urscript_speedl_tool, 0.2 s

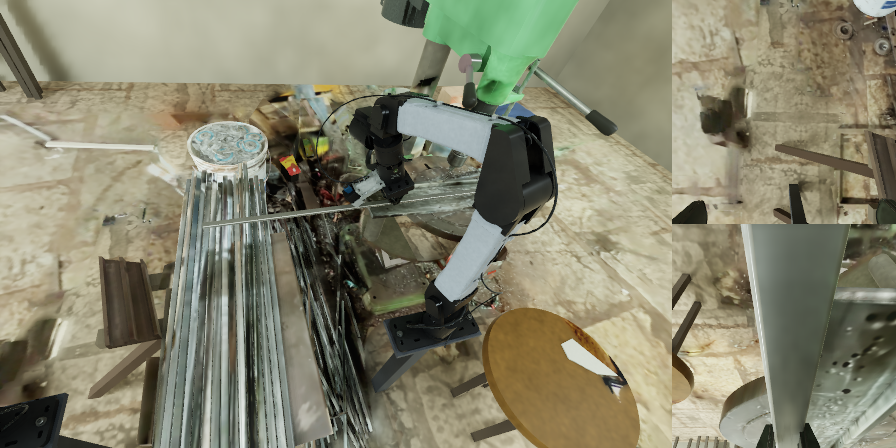R 211 500 535, 35 93 12, -29 -1 96, 13. L -586 336 310, -12 89 43, 96 -1 28, 92. Camera 569, 10 75 65, 99 -14 0

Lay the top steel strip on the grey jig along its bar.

speedl(in_tool([-0.042, 0.061, 0.027, -0.01, 0.00, 0.03]), a=5) # right
rq_move(255) # right
speedl(in_tool([0.000, 0.000, 0.000, 0.00, 0.00, 0.00]), a=5) # left
rq_move(0) # left
